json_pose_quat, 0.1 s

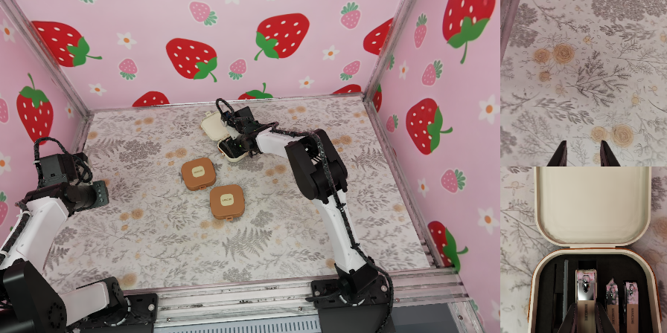R 511 -19 30, 52 36 -77, 56 -83 0, 17. L 291 374 121, 51 9 -86, 18 -98 0, 29. Camera -136 -45 849, 56 -2 -83, -7 -100 -2
{"right": {"position": [0.511, -0.019, 0.030], "rotation": [0.101, -0.900, -0.277, -0.322], "gripper": 0.017}, "left": {"position": [0.291, 0.374, 0.121], "rotation": [0.024, -0.959, -0.089, -0.268], "gripper": 0.029}}

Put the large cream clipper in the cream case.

{"right": {"position": [0.517, -0.017, 0.036], "rotation": [0.102, -0.895, -0.276, -0.335], "gripper": 0.012}, "left": {"rotation": [0.025, -0.959, -0.089, -0.268]}}
